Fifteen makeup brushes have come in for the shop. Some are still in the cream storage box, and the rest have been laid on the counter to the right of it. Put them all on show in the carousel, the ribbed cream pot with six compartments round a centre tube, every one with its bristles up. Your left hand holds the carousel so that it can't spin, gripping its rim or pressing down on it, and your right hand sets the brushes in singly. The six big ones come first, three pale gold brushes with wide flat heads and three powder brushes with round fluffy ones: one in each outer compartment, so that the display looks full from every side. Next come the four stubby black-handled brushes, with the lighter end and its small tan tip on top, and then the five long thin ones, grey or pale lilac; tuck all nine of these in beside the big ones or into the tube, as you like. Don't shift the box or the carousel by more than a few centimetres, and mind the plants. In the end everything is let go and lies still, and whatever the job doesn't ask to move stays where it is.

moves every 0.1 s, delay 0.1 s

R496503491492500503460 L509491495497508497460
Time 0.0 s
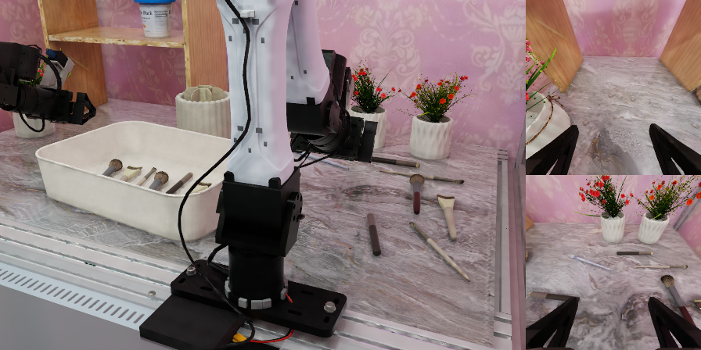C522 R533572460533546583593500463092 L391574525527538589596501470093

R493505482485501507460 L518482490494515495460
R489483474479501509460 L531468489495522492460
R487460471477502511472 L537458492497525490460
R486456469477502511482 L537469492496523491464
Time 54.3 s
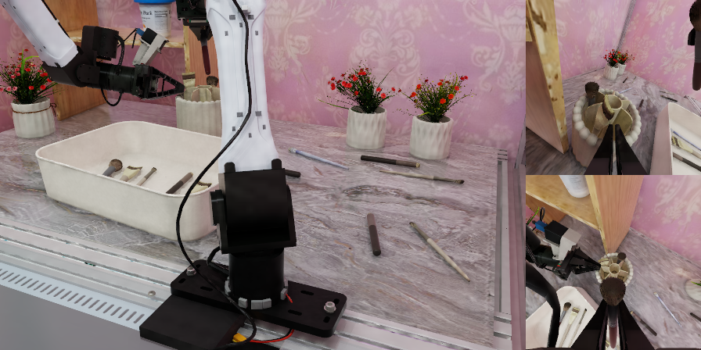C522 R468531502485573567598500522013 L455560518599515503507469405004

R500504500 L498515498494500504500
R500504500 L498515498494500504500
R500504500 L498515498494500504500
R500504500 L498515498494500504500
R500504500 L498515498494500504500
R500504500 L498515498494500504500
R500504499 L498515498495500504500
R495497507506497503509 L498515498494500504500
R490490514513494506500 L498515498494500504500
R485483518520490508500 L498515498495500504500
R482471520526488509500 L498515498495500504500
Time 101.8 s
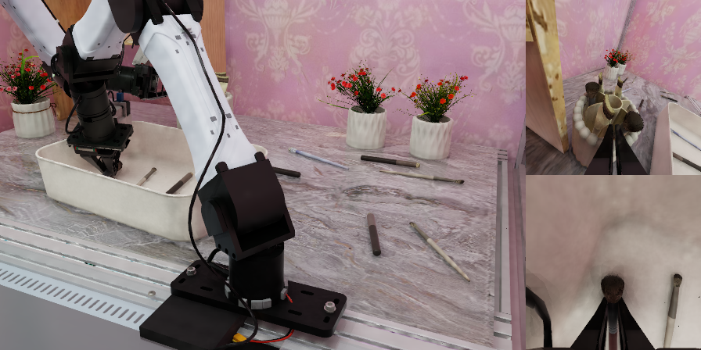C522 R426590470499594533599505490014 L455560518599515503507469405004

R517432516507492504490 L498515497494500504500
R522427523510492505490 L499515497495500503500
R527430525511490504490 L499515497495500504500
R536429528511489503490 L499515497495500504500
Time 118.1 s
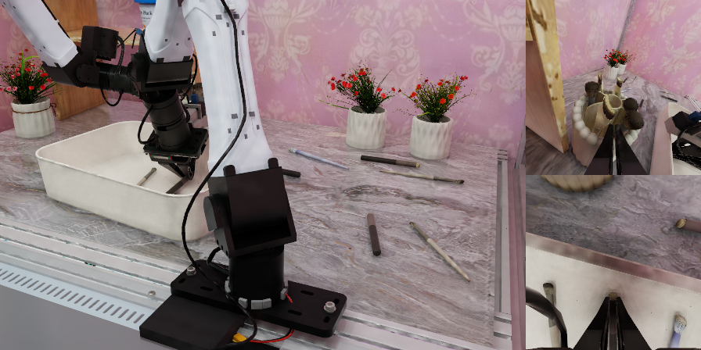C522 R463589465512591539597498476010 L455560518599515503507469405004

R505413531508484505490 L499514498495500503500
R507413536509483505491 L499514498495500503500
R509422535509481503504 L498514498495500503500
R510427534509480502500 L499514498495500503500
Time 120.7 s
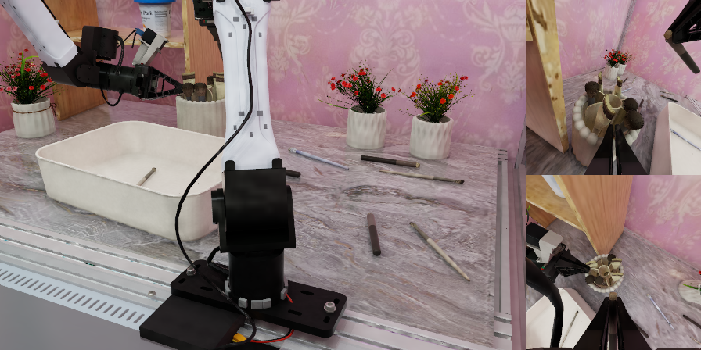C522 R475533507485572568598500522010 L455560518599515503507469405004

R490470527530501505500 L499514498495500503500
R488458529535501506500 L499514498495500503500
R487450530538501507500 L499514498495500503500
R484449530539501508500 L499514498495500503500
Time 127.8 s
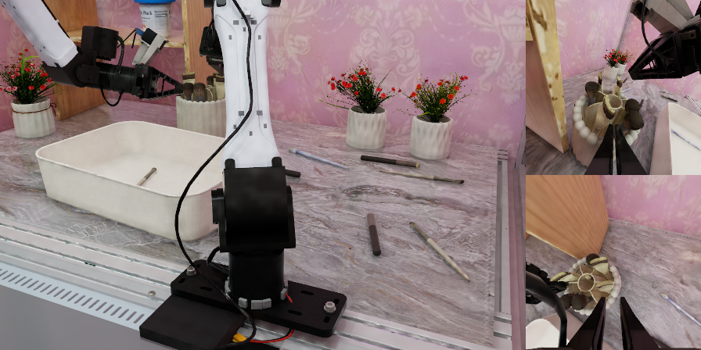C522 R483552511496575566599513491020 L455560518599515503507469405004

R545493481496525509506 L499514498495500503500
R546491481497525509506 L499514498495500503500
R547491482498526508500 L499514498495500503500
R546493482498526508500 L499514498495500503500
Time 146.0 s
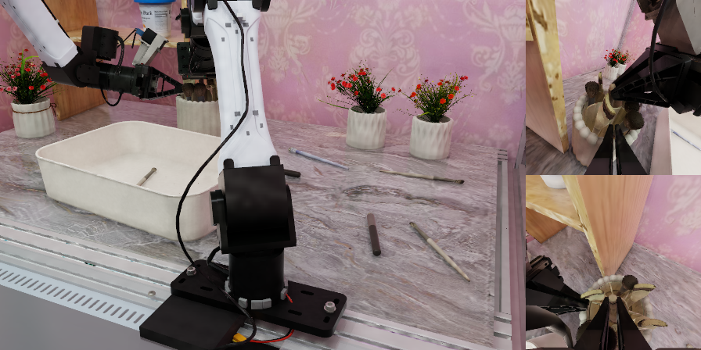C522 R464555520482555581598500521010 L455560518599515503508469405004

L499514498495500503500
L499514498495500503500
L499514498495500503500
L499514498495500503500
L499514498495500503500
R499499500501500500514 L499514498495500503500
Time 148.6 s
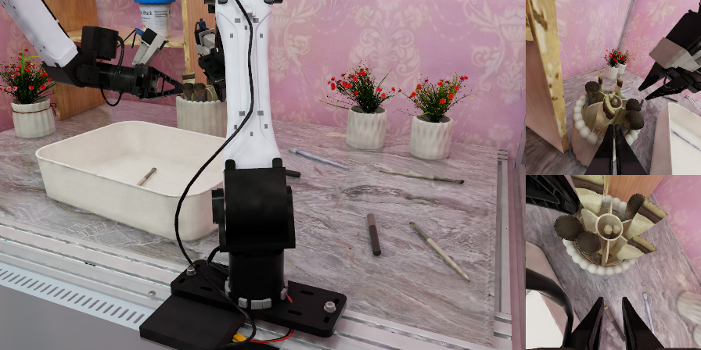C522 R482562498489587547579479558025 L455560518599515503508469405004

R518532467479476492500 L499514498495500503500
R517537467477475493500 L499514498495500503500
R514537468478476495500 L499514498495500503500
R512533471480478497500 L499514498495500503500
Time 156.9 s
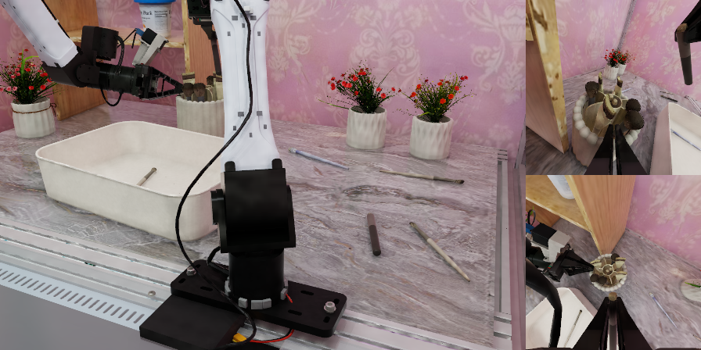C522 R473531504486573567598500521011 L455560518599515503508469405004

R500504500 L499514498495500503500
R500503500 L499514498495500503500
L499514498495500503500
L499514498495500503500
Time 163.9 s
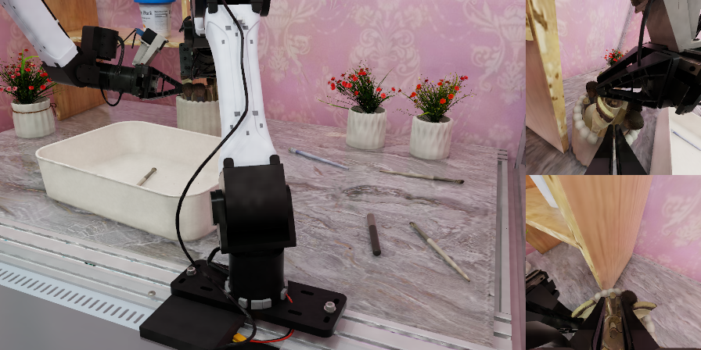C522 R465549524481545587598501521021 L455560518599515503508469405004

R521491466488501492500 L499514498495500503500
R525511462484501490500 L499514498495500503500
R528528458480501489500 L499514498495500503500
R529537456477501489500 L499514498495500503500
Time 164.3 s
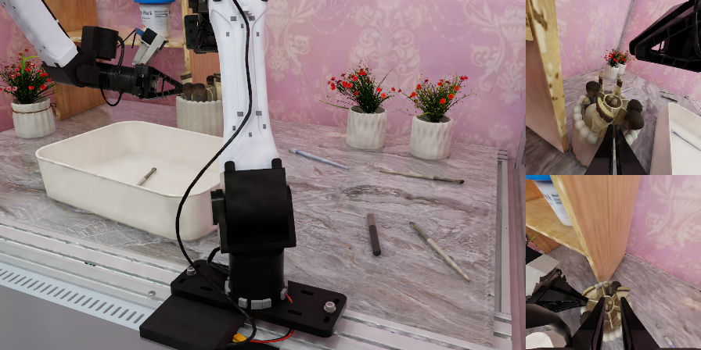C522 R472540515485551585598497519021 L455560518599515503508469405004

R529537456477501490500 L499514498495500503500
R528533456478501490500 L499514498495500503500
R528531455479500491505 L499514498495500503500
R528531455479500491505 L499514498495500503500
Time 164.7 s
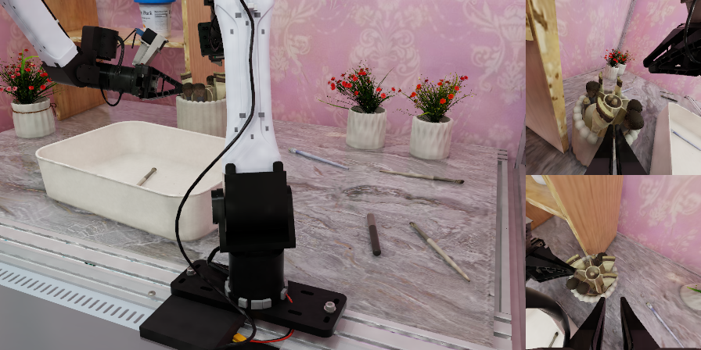C522 R481545504492565575598493517022 L455560518599515503508469405004

R528531454479500491500 L499514498495500503500
R527532454479500492500 L499514498495500503500
R527532454478500492500 L499514498495500503500
R527531454478500493500 L499514498495500503500
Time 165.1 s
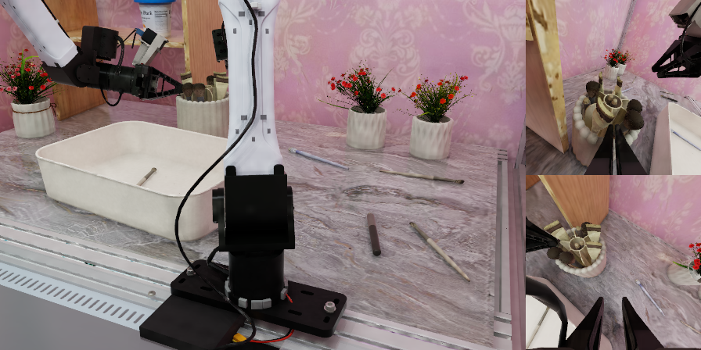C522 R490549493498576565598489516025 L455560518599515503508469405004

R527530453478501493500 L499514498495500503500
R527531452477501494500 L499514498495500503500
R526530451477501495500 L499514498495500503500
R526530452477501495500 L499514498495500503500
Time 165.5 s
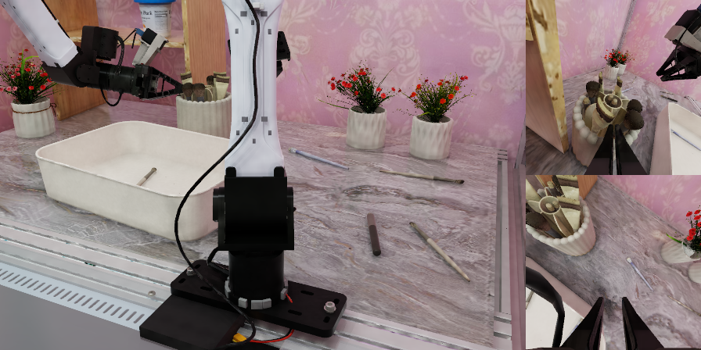C522 R498552483504584554598486514025 L455560518599515503508469405004

R526530450477501496500 L499514498495500503500
R525529450477501497500 L499514498495500503500
R525529450477501498500 L499514498495500503500
R524528450477501498500 L499514498495500503500
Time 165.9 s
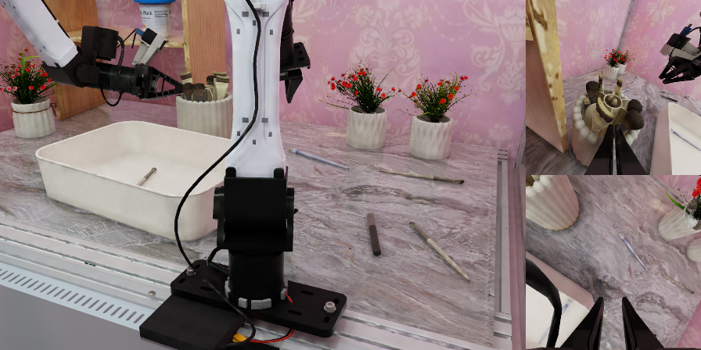C522 R509557471509592538598485512025 L455560518599515503508469405004

R523528450476501499500 L499514498495500503500
R523527450476501500500 L499514498495500503500
R523527449476502501500 L499514498495500503500
R522529448476502502500 L499514498495500503500
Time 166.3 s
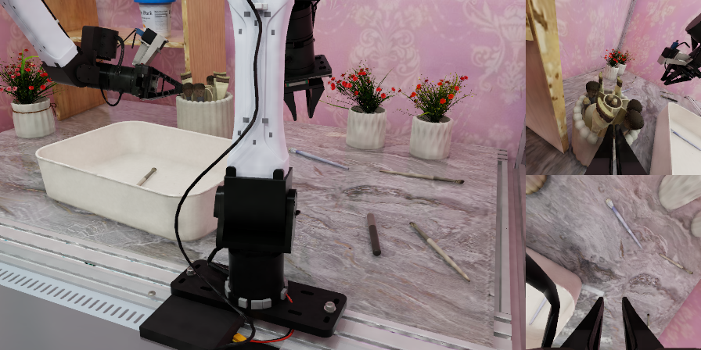C522 R518561461512596524599485509025 L455560518599515503508469405004

R520531448475503503500 L499514498495500503500
R519531449475503504500 L499514498495500503500
R519533449474503505500 L499514498495500503500
R519536448473504507500 L499514498495500503500
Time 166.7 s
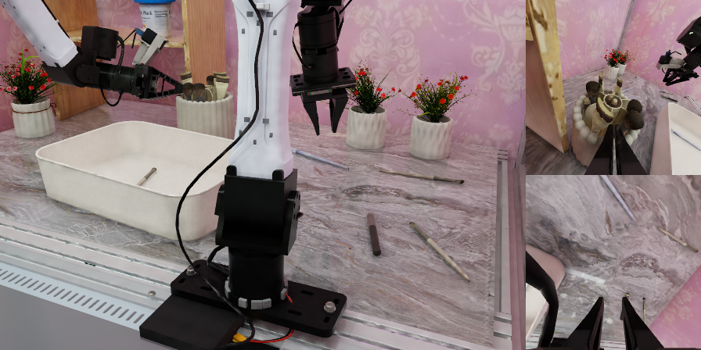C522 R527565450513599510599487503025 L455560518599515503508469405004

R517537447473504508500 L499514498495500503500
R516536447474504509500 L499514498495500503500
R513534449475504510500 L499514498495500503500
R510532454477503511500 L499514498495500503500
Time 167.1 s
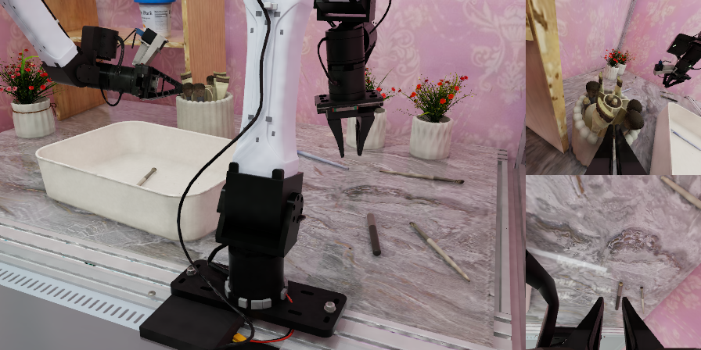C522 R535571441510599495599490497025 L455560518599515503508469405004

R505528459479502511500 L499514498495500503500
R500526465482501510500 L499514498495500503500
R497524469484501509500 L499514498495500503500
R496522472486500509500 L499514498495500503500
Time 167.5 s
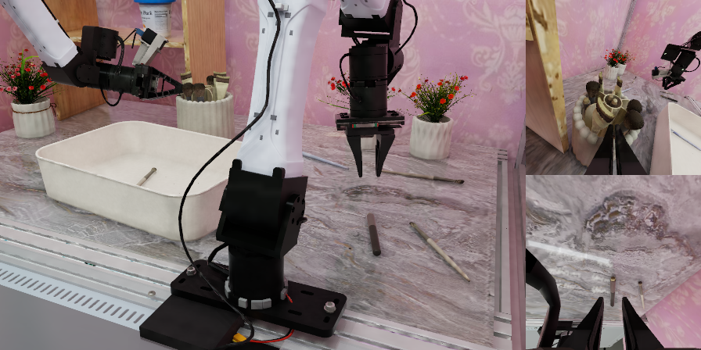C522 R542577434505599484599493491025 L455560518599515503508469405004

R495522473486500509500 L499514498495500503500
R494521475487500509500 L499514498495500503500
R493520477488500509500 L499514498495500503500
R492520477488500508500 L499514498495500503500
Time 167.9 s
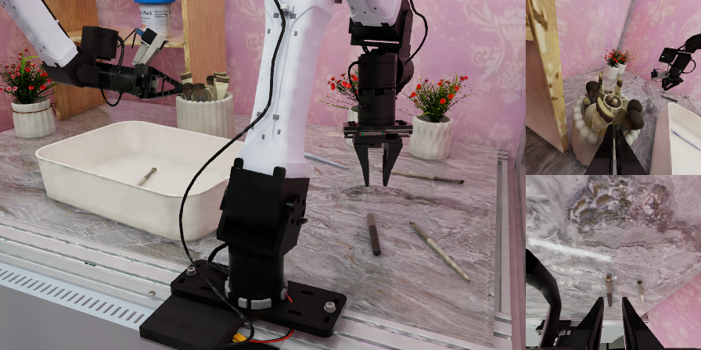C522 R543579431503598481599495489025 L455560518599515503508469405004

R491520477489500508500 L499514498495500503500
R490520478489499508500 L499514498495500503500
R489518480489499508500 L499514498495500503500
R489515482490498508500 L499514498495500503500
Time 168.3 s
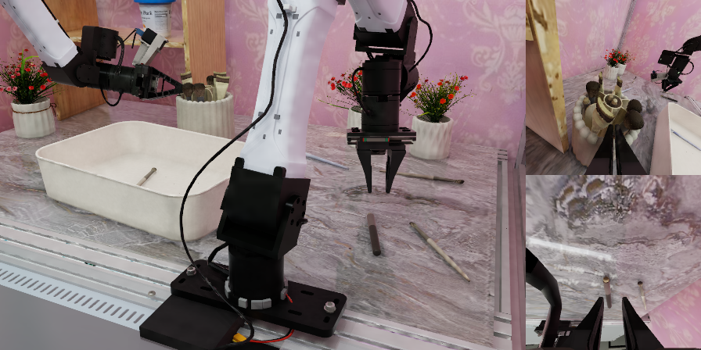C522 R544582429502598480599496487025 L455560518599515503508469405004

R489514482490498508500 L499514498495500503500
R488513483490498507500 L499514498495500503500
R488513483490499507500 L499514498495500503500
R489511484491499507500 L499514498495500503500
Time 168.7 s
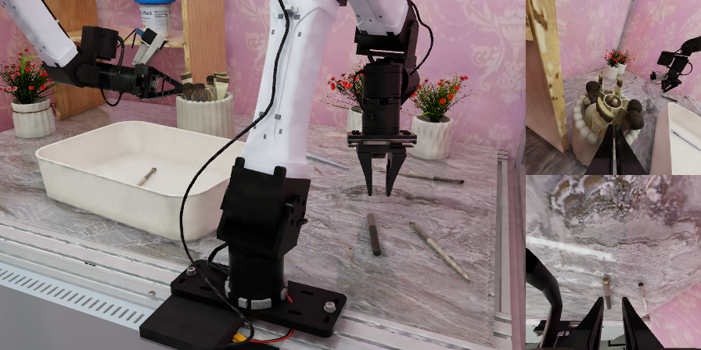C522 R544584428500597477599497488025 L455560518599515503508469405004

R491505488494499505500 L499514498495500503500
R494500492497499503500 L499514498495500503500
R497499496 L499514498495500503500
R498499498 L499514498495500503500
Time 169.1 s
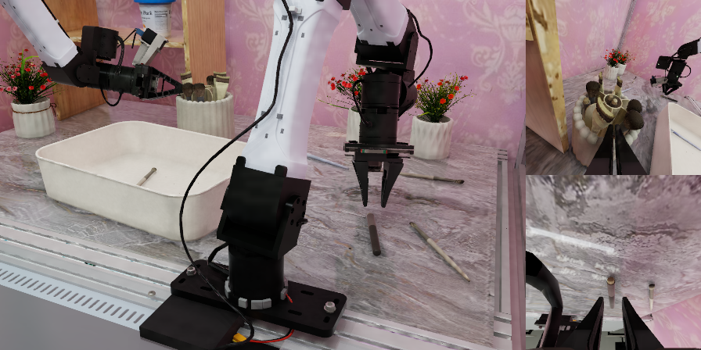C522 R542585425496596471599501489025 L455560518599515503508469405004

R500499500 L499514498495500503500
L499514498495500503500
L499514498495500503500
L499514498495500503500
L499514498495500503500
L499514498495500503500
L499514498495500503500
L499514498495500503500
L499514498495500503500
R501504503 L499514498495500503500
R502509505 L499514498495500503500
R502515505 L499514498495500503500
R501520506 L499514498495500503500
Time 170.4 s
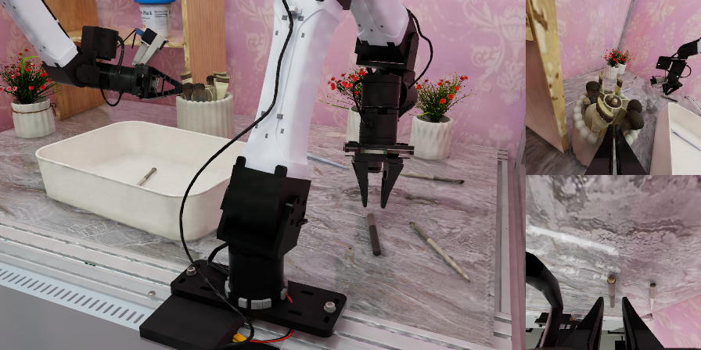C522 R542586425496596471599501489025 L455560518599515503508469405004

R500522504 L499514498495500503500
R500520504 L499514498495500503500
R501515505 L499514498495500503500
R501511505 L499514498495500503500
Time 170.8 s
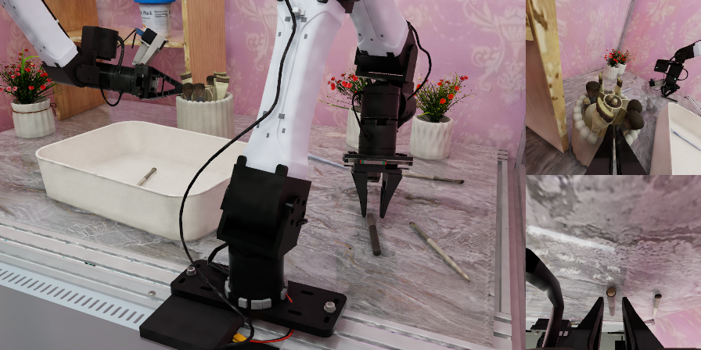C522 R542590425495595471599501489025 L455560518599515503508469405004

R501509504 L499514498495500503500
R500508503 L499514498495500503500
R500507503 L499514498495500503500
R500507503 L499514498495500503500
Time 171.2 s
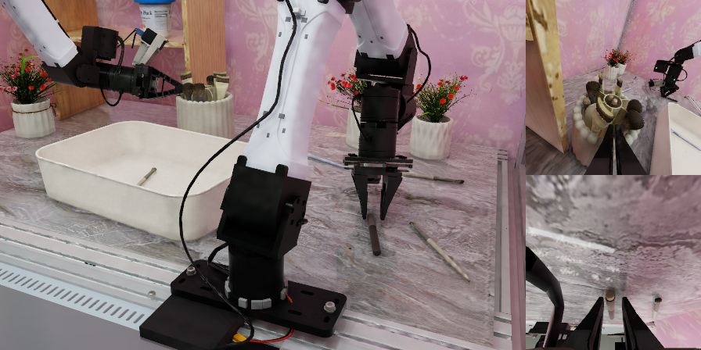C522 R542591425496596471599501489025 L455560518599515503508469405004

R499507503 L499514498495500503500
R500505503 L499514498495500503500
R500503502500500500481 L499514498495500503500
R501503502500500500481 L499514498495500503500
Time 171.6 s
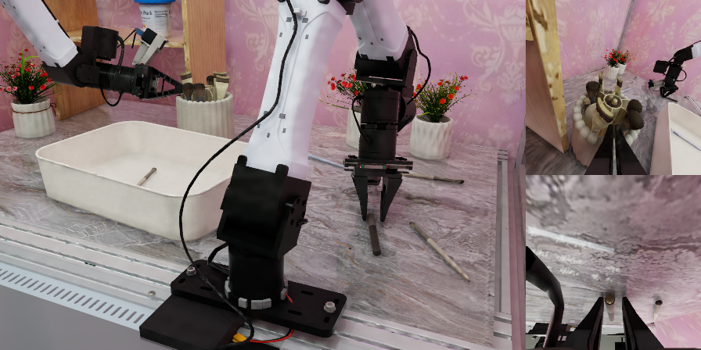C522 R542591425496596471599501489014 L455560518599515503508469405004

R500503502500500500492 L499514498495500503500
R500504502 L499514498495500503500
R500503502 L499514498495500503500
R500503502 L499514498495500503500
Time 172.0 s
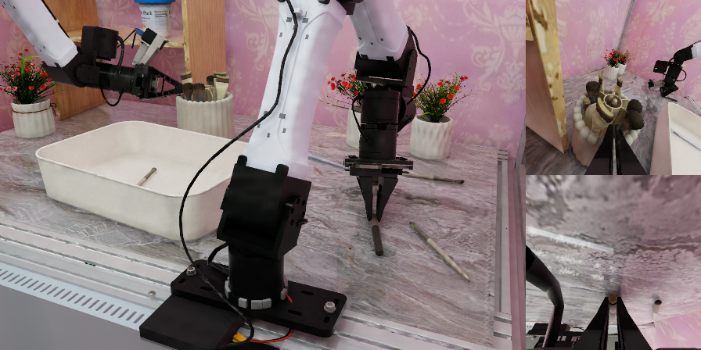C522 R542592425496596471599501489011 L455560518599515503508469405004

R497484501501501500490 L499514498495500503500
R494466499 L499514498495500503500
R487446508507500497490 L499514498495500503500
R481429517513499493490 L499514498495500503500
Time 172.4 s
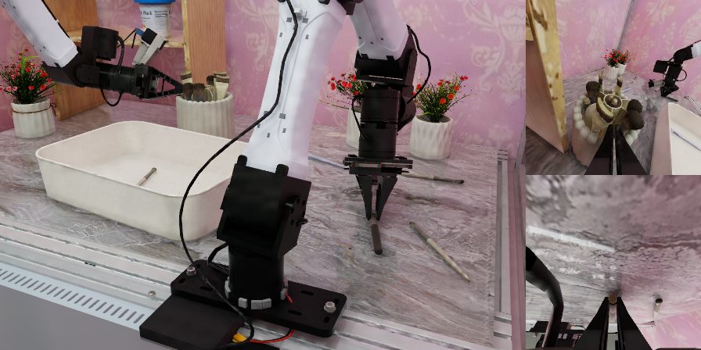C522 R541589425496595471599501489011 L455560518599515503508469405004

R472423529518496491490 L499514498495500503500
R465428533520494492490 L499514498495500503500
R463442532517493495490 L499514498495500503500
R463452529516493497490 L499514498495500503500
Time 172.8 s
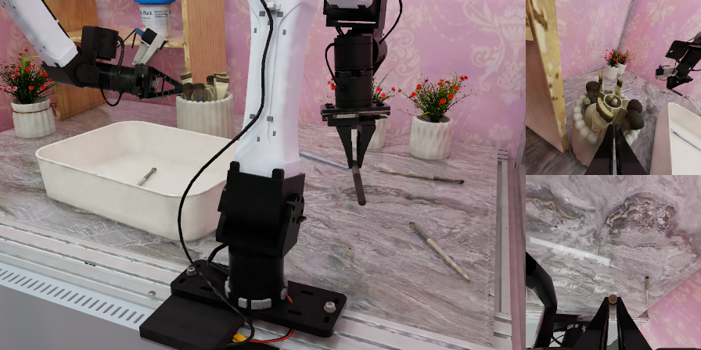C522 R533571436506599488600494497011 L455560518599515503508469405004

R467458527515494498490 L499514498495500503500
R470460526515495498490 L499514498495500503500
R472461527516495498490 L499514498495500503500
R472461528517496499490 L499514498495500503500
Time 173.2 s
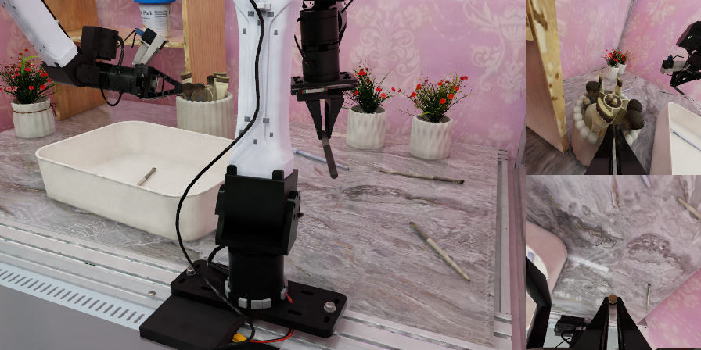C522 R522563445508600500599492506011 L455560518599515503508469405004

R472462530517496500490 L499514498495500503500
R472461532519496500490 L499514498495500503500
R472461534519496500490 L499514498495500503500
R472462534519496501490 L499514498495500503500
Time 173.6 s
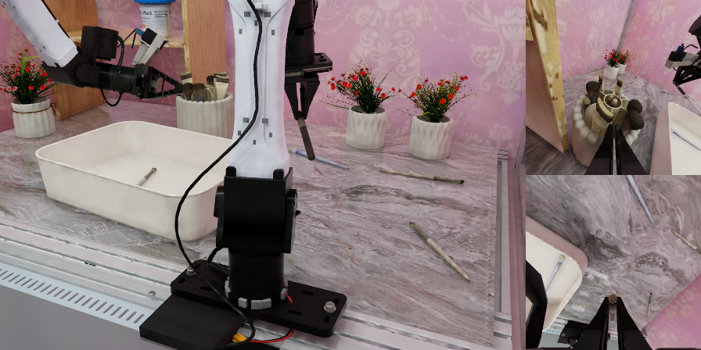C522 R513557453508599511599491512011 L455560518599515503508469405004

R472461536520497502490 L499514498495500503500
R472463537520498503490 L499514498495500503500
R472465538519498503490 L499514498495500503500
R472467539519498504490 L499514498495500503500
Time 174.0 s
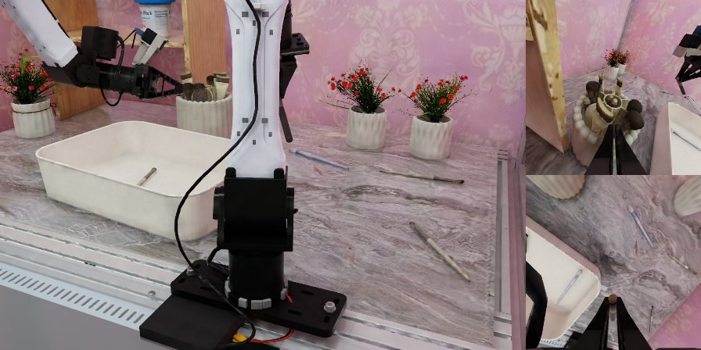C522 R502549464505596527598491517011 L455560518599515503508469405004

R472469540518498505490 L499514498495500503500
R472470540518498505490 L499514498495500503500
R471469541518499506490 L499514498495500503500
R471467542519499506490 L499514498495500503500
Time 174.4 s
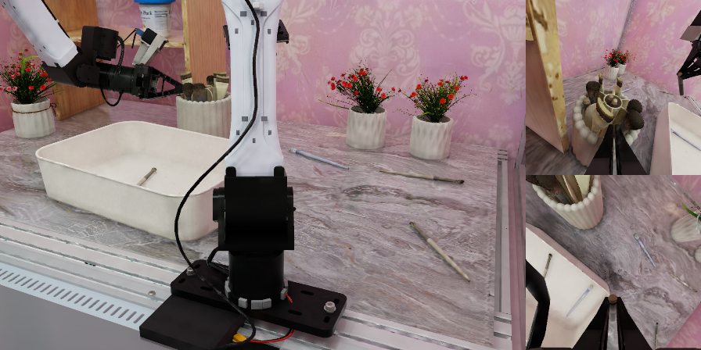C522 R493545474500593538598492520011 L455560518599515503508469405004

R471467543519499507490 L499514498495500503500
R472466543519499507490 L499514498495500503500
R472466544519500507490 L499514498495500503500
R473466542519500507490 L499514498495500503500
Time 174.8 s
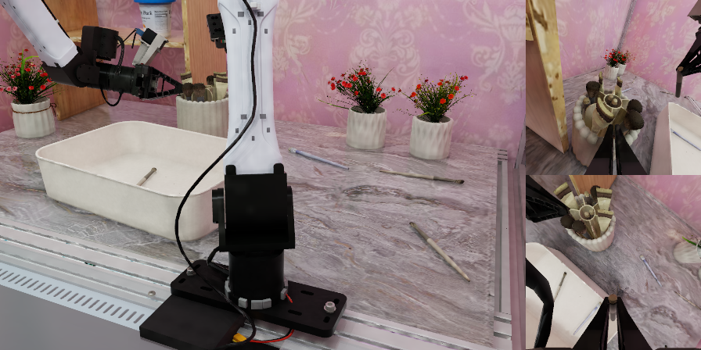C522 R484542486494588548598495521011 L455560518599515503508469405004

R481469533516500506490 L499514498495500503500
R484470529515501506490 L499514498495500503500
R487470528514501506490 L499514498495500503500
R486470527514501506490 L499514498495500503500
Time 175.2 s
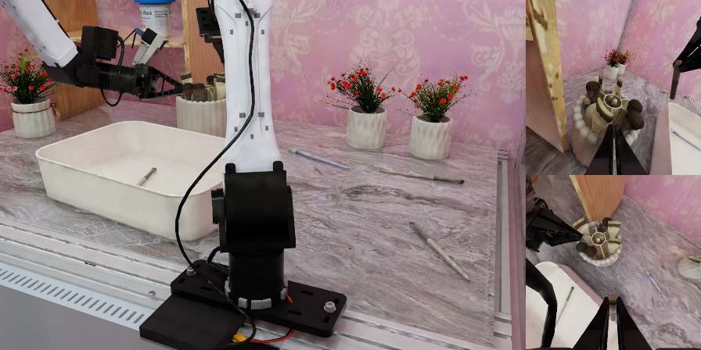C522 R479540493491583555598497521011 L455560518599515503508469405004

R486471525513500505490 L499514498495500503500
R490472519512500504490 L499514498495500503500
R491472518511500504490 L499514498495500503500
R493473516511500504490 L499514498495500503500
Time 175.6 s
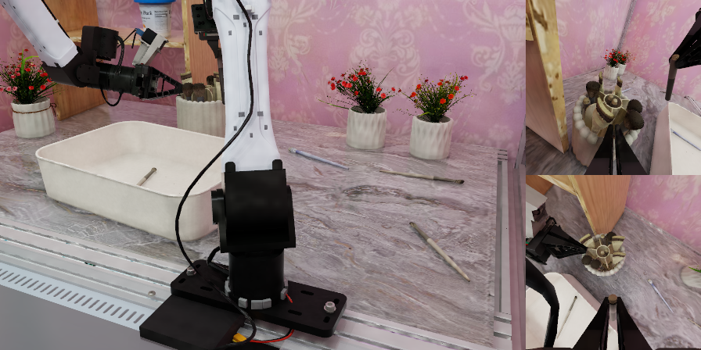C522 R477539498489581558598498521011 L455560518599515503508469405004

R492473517510500504490 L499514498495500503500
R492474516510500503490 L499514498495500503500
R491474516510500503490 L499514498495500503500
R492475514510500503490 L499514498495500503500
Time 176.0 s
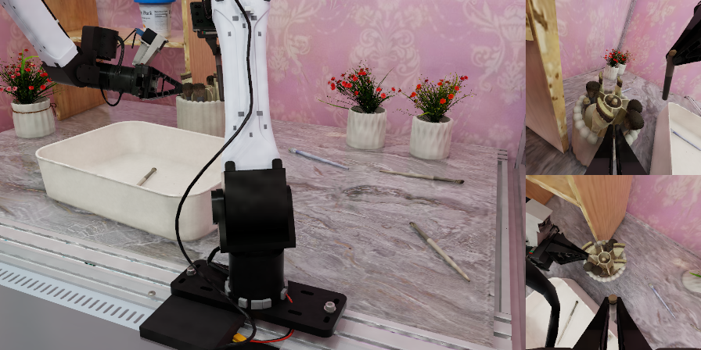C522 R475538501488579560598499521011 L455560518599515503508469405004

R494475512509501503490 L499514498495500503500
R496475510509501503490 L499514498495500503500
R497474509509501503490 L499514498495500503500
R498475508509500502490 L499514498495500503500
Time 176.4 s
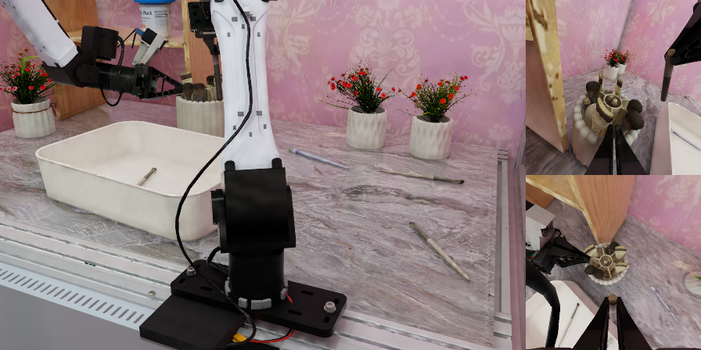C522 R474538502487579560598500521011 L455560518599515503508469405004

R497475507509500502490 L499514498495500503500
R497475507508500502490 L499514498495500503500
R498477506508500502490 L499514498495500503500
R498480504506500502490 L499514498495500503500
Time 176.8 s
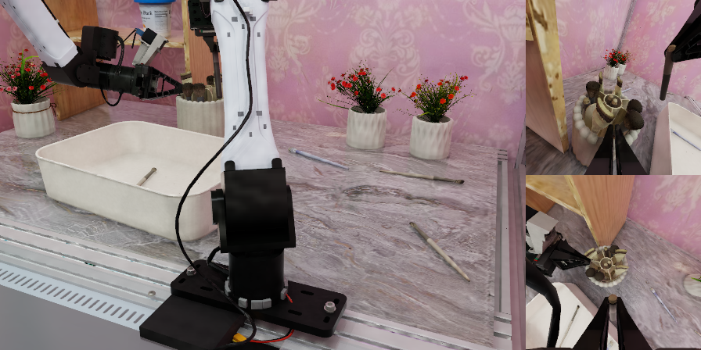C522 R474535504487576563598500521011 L455560518599515503508469405004

R499486501504500501490 L499514498495500503500
R500489498 L499514498495500503500
R500490498 L499514498495500503500
R500491498 L499514498495500503500
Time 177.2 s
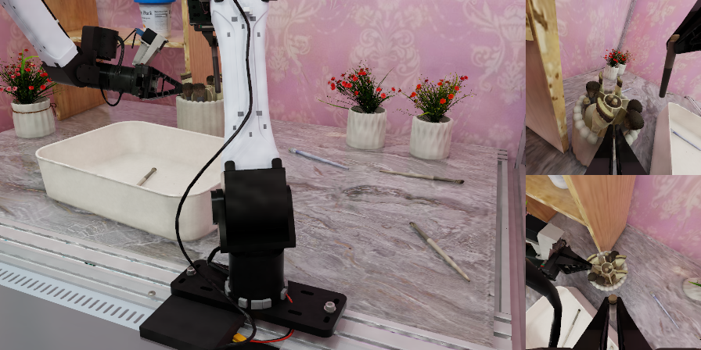C522 R473534504486575565598500521011 L455560518599515503508469405004

R500494498 L499514498495500503500
R500498499 L499514498495500503500
L499514498495500503500
R501502500 L499514498495500503500
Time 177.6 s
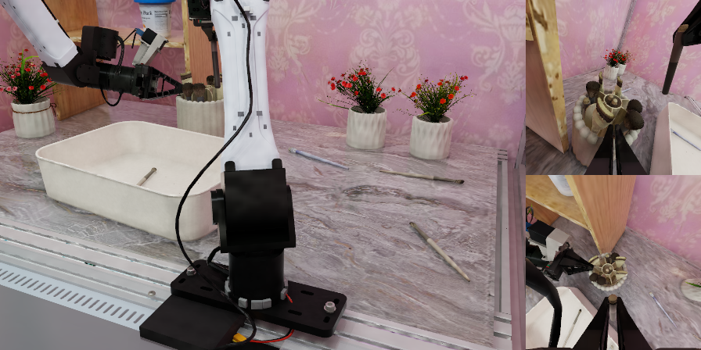C522 R473532504486574566598500521011 L455560518599515503508469405004

R501502500 L499514498495500503500
R501502500 L499514498495500503500
R501502500 L499514498495500503500
R501502500 L499514498495500503500
R501502500 L499514498495500503500
R501502500 L499514498495500503500
R501502500 L499514498495500503500
R499495510505507500490 L499514498495500503500
R498487519511513500490 L499514498495500503500
R492482528516518501490 L499514498495500503500
R488480533519520502490 L499514498495500503500
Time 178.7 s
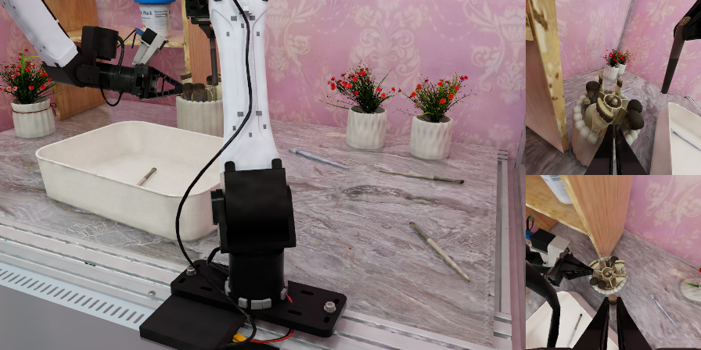C522 R471529507490569572599499514011 L455560518599515503508469405004

R488482535520522504490 L499514498495500503500
R489486538521523506490 L499514498495500503500
R489496537518521506490 L499514498495500503500
R489502535515518506490 L499514498495500503500
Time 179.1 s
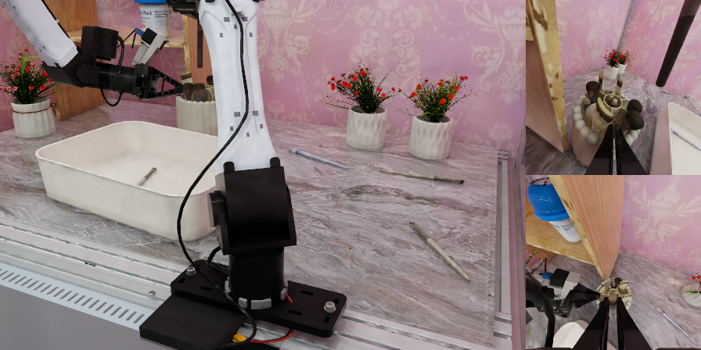C522 R466522514499554584600502499011 L455560518599515503508469405004

R492508528511513504490 L499514498495500503500
R495511520508509503490 L499514498495500503500
R499516512505506501490 L499514498495500503500
R501522508502505500490 L499514498495500503500
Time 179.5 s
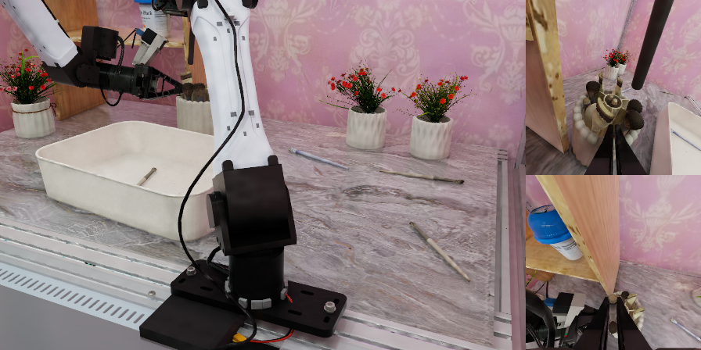C522 R462521520506545589599507490011 L455560518599515503508469405004

R501531505499503499490 L499514498495500503500
R500531502499503499490 L499514498495500503500
R500530502 L499514498495500503500
R500527501 L499514498495500503500
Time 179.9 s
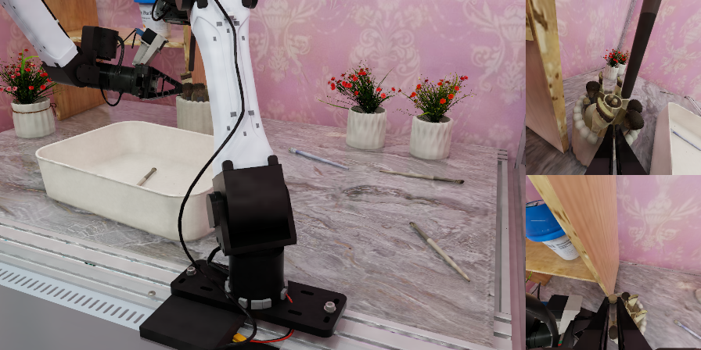C522 R462528521508545589599507488011 L455560518599515503508469405004

R500522500 L499514498495500503500
R500520500 L499514498495500503500
R500519499 L499514498495500503500
R500517499 L499514498495500503500
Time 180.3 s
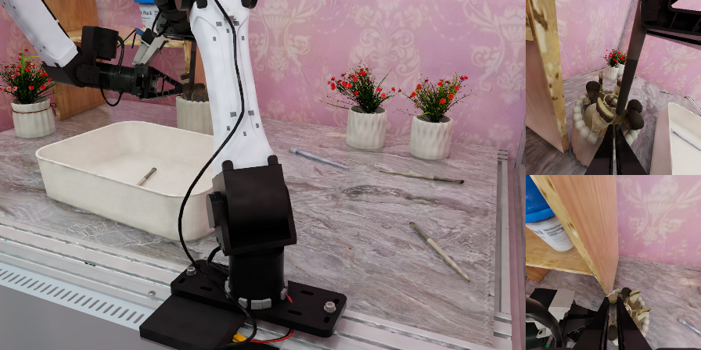C522 R462535521508546589599507488011 L455560518599515503508469405004

R500517498 L499514498495500503500
R500519498503502500490 L499514498495500503500
R499524497503502500490 L499514498495500503500
R499525496503502500490 L499514498495500503500
